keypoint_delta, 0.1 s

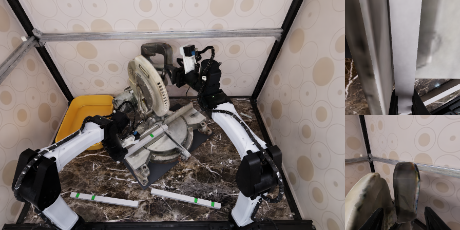R 0 447 629, -65 -4 76, 76 4 65, 58. L -239 772 405, 2 100 2, 66 0 -75, 20. Camera 882, -1 77 64, 100 1 0

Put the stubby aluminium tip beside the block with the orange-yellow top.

R519502454497499497504497503 L500500500483500511508500481
